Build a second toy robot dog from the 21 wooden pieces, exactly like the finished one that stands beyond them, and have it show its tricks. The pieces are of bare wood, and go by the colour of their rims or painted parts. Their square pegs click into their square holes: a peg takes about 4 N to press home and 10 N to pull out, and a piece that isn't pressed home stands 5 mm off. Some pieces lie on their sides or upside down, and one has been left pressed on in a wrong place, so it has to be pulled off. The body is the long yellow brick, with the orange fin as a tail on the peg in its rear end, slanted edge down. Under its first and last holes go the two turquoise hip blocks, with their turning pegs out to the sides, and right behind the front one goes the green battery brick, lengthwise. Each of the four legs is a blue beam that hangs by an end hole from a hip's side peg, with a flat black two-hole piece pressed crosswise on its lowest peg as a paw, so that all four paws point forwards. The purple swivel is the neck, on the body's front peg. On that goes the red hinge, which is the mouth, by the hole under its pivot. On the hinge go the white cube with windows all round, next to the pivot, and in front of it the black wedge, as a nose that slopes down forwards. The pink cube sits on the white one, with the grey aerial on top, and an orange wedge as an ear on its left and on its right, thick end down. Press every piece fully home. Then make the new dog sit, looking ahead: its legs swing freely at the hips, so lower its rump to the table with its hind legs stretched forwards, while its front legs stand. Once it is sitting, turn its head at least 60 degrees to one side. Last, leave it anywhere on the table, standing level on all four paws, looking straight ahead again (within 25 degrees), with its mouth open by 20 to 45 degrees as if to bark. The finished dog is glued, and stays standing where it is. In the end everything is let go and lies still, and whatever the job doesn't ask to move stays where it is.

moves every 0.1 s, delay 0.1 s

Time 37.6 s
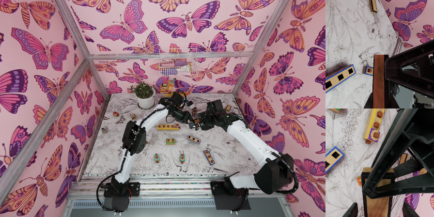C552 R545679364464578551475439575053 L545683363582551474530422445015

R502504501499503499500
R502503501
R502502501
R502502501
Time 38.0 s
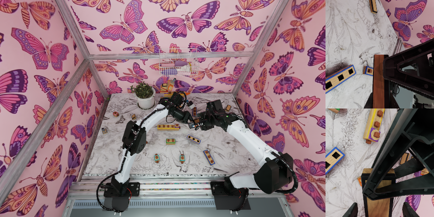C552 R545680364465579551476440576053 L545683363582551474530422445015

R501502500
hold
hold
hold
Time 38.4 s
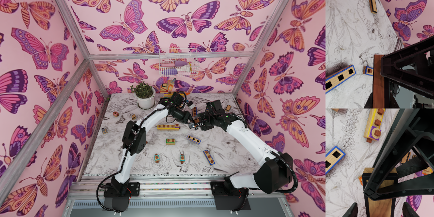C552 R546681364466579551476440577053 L545683363582551474530422445015

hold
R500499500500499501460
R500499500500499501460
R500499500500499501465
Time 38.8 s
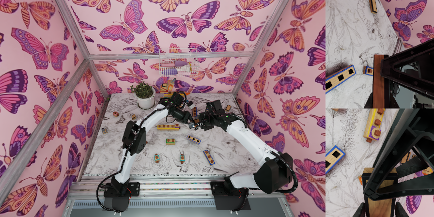C552 R546681364467579551476440577033 L545683363582551474530422445015

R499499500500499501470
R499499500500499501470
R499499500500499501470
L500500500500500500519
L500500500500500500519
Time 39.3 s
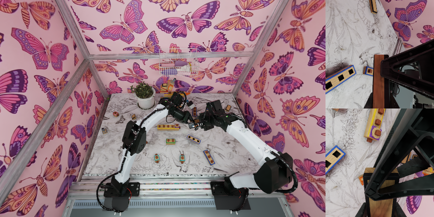C552 R546681364467579551476440577030 L545683363582551474530422445016

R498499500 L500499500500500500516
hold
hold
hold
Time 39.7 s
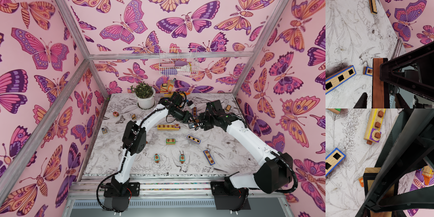C552 R545680364465579550476440577030 L545683363582551474530422445032

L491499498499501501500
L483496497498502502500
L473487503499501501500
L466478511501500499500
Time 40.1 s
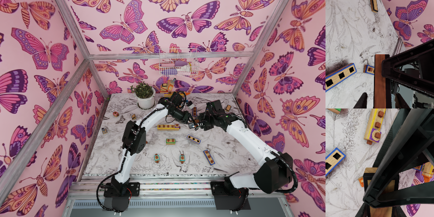C552 R545680364465579550476440577030 L543683363581552473531422446032

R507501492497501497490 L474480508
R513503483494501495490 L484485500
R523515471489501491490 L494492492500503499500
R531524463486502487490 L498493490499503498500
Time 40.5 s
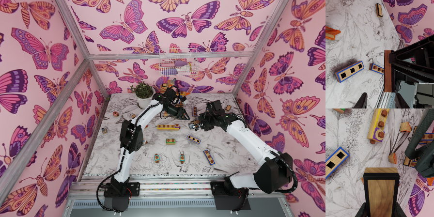C552 R546681363466580549475442578030 L536679369582552477534423445032

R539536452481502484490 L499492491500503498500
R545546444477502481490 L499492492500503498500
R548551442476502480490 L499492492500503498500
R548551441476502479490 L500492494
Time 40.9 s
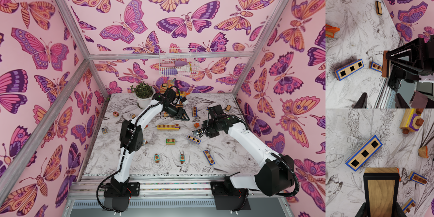C552 R556693351479592533471462588030 L535680368582552476533423446032

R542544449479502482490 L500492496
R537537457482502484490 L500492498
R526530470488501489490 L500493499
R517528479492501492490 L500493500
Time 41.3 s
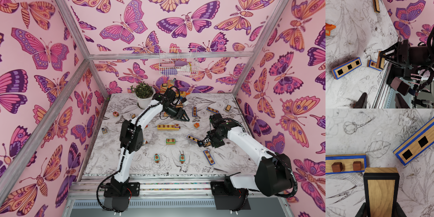C552 R567708339494599515469484594030 L535679366582551474532422446032

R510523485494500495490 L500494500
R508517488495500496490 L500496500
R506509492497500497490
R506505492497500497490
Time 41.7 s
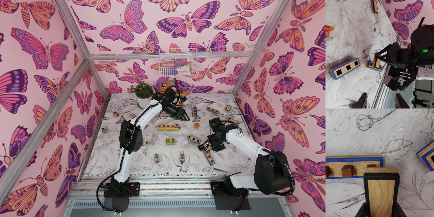C552 R569714336497599510469490595030 L535677366582551474531423445032

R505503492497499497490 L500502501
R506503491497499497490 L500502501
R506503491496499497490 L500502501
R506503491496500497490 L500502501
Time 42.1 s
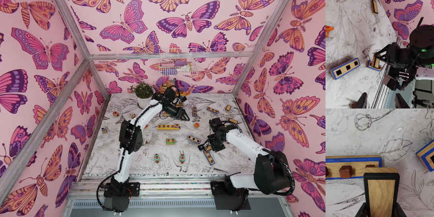C552 R569715336497599511469489594031 L535677366582551474531423445033

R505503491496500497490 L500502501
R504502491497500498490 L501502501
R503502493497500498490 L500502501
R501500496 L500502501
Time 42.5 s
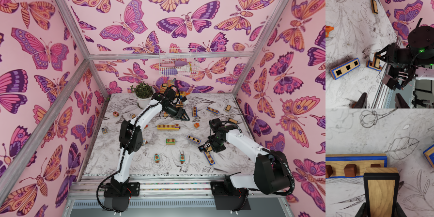C552 R570715335499600508469492595031 L535677366582551474531423445033

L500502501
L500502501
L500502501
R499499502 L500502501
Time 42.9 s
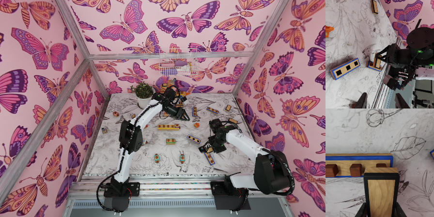C552 R571716334500600507469494595031 L535677366582551474531423444033

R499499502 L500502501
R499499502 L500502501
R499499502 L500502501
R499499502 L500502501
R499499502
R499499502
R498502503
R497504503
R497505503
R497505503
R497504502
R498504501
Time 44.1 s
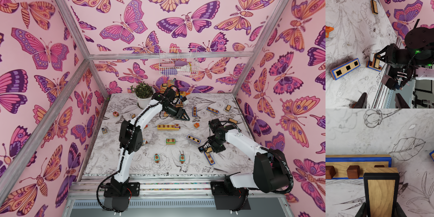C552 R570716334500600506469494595031 L535677366582551474531423444033

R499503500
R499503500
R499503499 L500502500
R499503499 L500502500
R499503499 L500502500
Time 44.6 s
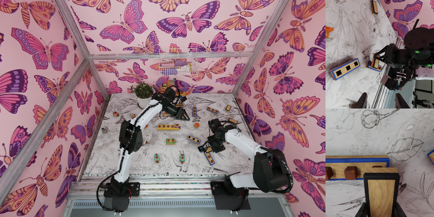C552 R570717335500600507469493595031 L535677366582551475531423444033

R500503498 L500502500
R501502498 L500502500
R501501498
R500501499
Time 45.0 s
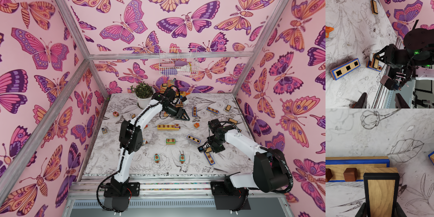C552 R570717335500600507469493595031 L535677366582551474531423444033

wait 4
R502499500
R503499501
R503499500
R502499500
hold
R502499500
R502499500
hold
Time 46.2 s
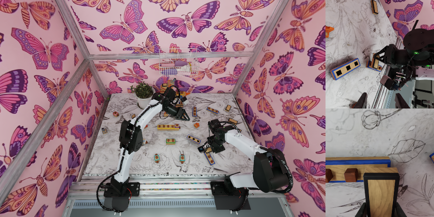C552 R570717334500600507469493595031 L535677366582551474531423445033

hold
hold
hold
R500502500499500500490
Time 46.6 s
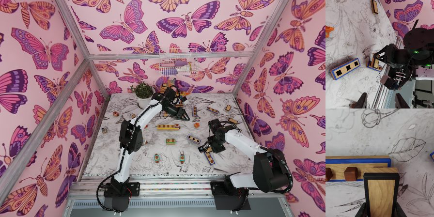C552 R570717334500600507469493595031 L535677366582551474531423445033

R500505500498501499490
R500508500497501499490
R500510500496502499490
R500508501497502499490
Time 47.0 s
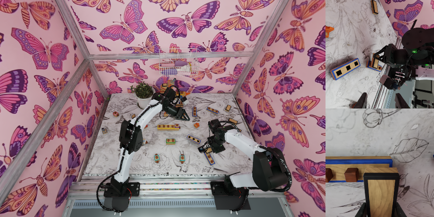C552 R570719334500600505469495595031 L535677366582551474531423445033

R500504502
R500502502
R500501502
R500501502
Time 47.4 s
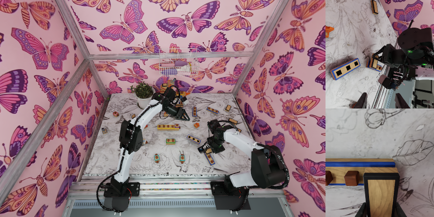C552 R571720334501600503469497595031 L535677366582551474531423445033

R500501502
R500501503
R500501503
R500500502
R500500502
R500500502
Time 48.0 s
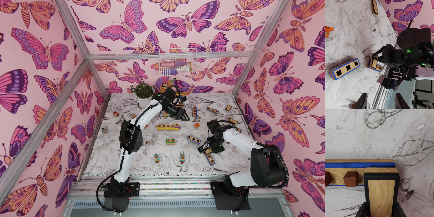C552 R571720334501600503470498595031 L535677366582551474531423445033

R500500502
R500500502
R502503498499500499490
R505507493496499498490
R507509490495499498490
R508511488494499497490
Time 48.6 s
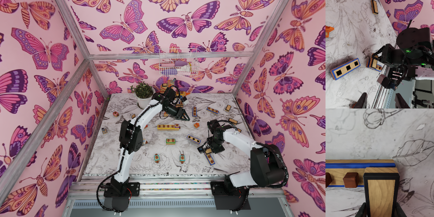C552 R571721334501600502470498595031 L535677366582551474531423445033

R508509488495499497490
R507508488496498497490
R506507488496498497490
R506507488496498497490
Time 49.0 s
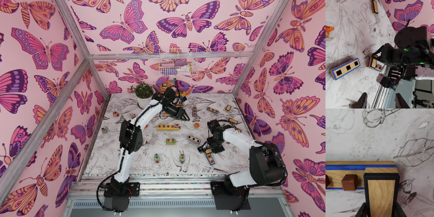C552 R571721334501600501471499596031 L535677366582551474531423445033

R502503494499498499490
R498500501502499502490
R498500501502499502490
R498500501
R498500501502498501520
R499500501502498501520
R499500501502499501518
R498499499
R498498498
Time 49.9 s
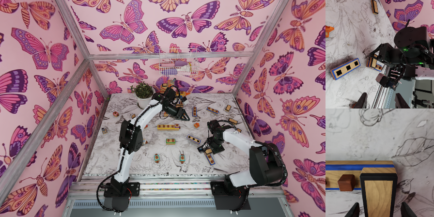C552 R571722334501600502471498596049 L535677366582551474531423445033

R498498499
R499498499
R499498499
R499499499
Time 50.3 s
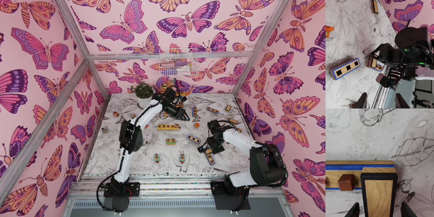C552 R571722334501600503470497596049 L535677366582551474531423445033

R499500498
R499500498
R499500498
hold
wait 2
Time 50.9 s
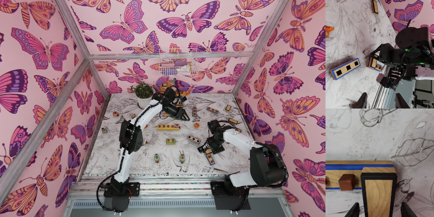C552 R571722334500600503470497595049 L535677366582551474531423445033

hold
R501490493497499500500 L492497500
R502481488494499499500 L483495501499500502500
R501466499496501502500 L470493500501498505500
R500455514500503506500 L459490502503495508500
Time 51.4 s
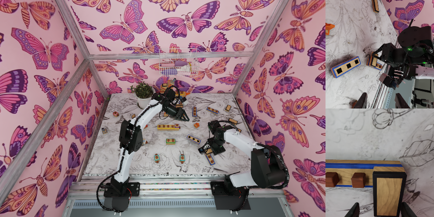C552 R571719332501600500470501595049 L533678366581552474532422446033

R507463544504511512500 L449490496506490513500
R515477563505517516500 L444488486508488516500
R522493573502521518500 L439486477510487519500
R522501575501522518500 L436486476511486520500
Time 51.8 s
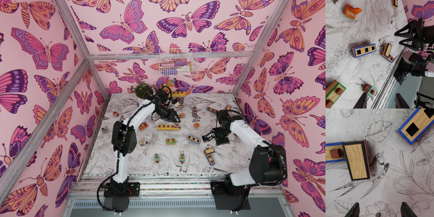C552 R574708343492600505481494598049 L520681366576562479546427450033

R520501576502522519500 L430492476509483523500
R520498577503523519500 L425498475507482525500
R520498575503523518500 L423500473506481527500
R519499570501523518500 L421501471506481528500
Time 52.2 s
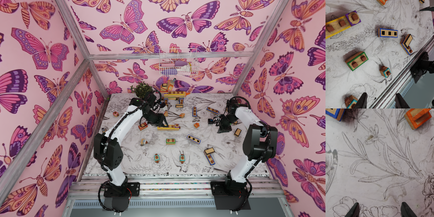C552 R586708370475596510510493599049 L497680356561579497569445453033

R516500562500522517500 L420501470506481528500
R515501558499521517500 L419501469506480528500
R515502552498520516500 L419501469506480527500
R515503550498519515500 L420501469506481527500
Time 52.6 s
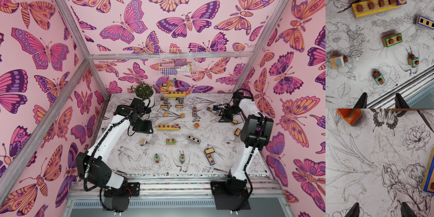C552 R594707392464592519531493595049 L474681347538592511588468465033

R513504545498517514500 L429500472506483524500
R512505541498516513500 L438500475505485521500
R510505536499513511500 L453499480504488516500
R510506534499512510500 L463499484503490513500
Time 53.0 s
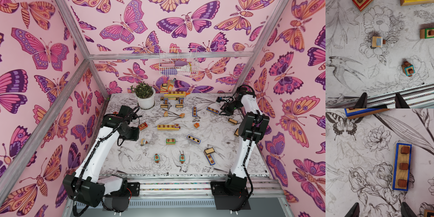C552 R601707407458587526546495589049 L454681339515597521597489479033

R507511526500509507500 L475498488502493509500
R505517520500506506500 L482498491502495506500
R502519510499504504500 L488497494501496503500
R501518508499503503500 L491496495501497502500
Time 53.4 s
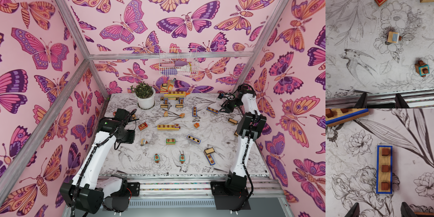C552 R603708413456585530552497585049 L448682337507597523599497484033

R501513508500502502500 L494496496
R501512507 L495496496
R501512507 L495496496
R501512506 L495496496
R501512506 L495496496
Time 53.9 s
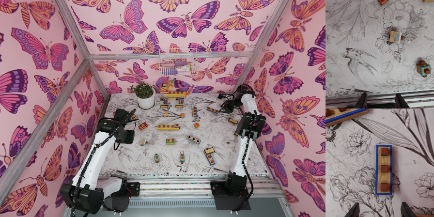C552 R603709414456585530553498585049 L447682336506597523599498486033

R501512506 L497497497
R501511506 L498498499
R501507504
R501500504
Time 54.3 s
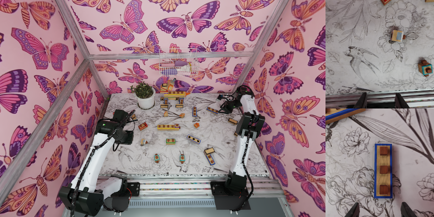C552 R603713414455584529554500584049 L446681335504597524599499487033

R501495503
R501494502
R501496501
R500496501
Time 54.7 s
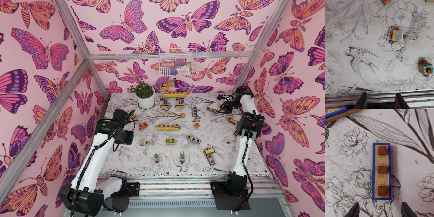C552 R604713415455584529554500584049 L446681335504597524599499487033

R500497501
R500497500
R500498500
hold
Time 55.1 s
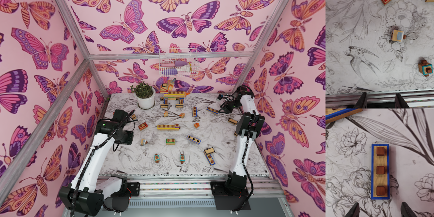C552 R604713415455584530555499584049 L445681335504597524599499487033

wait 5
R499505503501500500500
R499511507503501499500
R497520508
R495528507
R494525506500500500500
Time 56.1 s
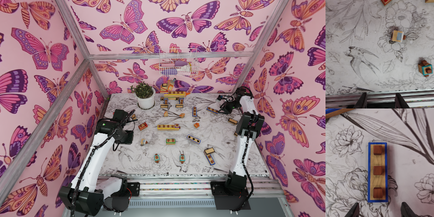C552 R604716416455584531555498583049 L446681335504597524599499487033

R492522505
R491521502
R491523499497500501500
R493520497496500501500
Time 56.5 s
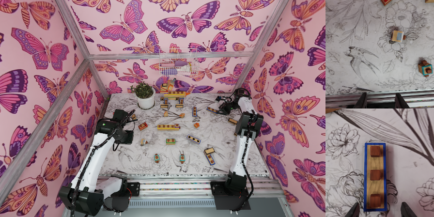C552 R603719418455583533555497583049 L446681335504597524599499487033

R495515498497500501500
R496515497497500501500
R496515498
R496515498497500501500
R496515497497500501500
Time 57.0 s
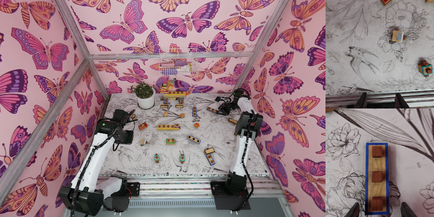C552 R602720417455583532555497583049 L446681335504597524599499487033

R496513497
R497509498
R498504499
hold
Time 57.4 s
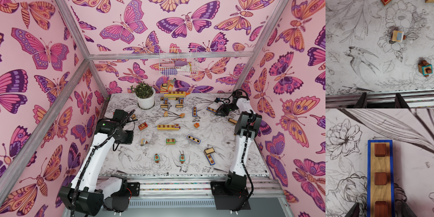C552 R601723417455584530555500583049 L446681335504597524599499487033

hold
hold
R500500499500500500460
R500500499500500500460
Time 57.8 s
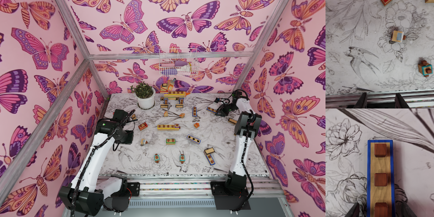C552 R601724417455584530555500583040 L446681335504597524599499487033

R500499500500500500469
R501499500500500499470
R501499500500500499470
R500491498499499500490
